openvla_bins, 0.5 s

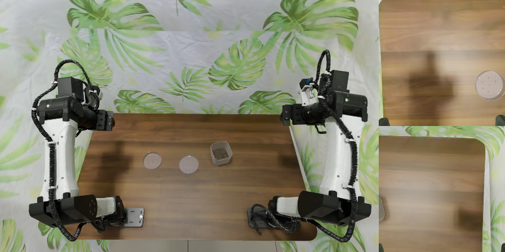R 373 -31 737, -1 7 100, 100 -2 1, 94. L -319 -11 760, 3 12 99, 100 3 -3, 84. Camera 919, -2 -54 -84

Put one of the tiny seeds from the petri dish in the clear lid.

128 128 128 128 128 128 255 190 186 196 82 141 160 128
